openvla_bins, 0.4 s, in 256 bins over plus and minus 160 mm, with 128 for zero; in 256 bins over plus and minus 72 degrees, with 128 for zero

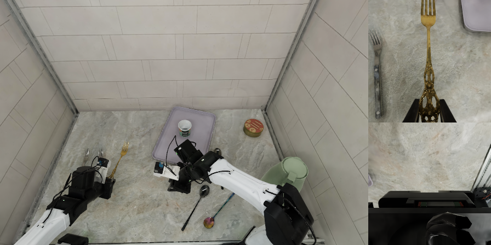R -51 241 777, -59 52 62, -11 71 -70, 31. L -310 243 845, 17 -5 98, 97 18 -16, 24. Camera 889, 0 -65 -76

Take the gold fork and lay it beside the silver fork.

166 144 126 125 178 175 89 125 148 151 128 124 124 0
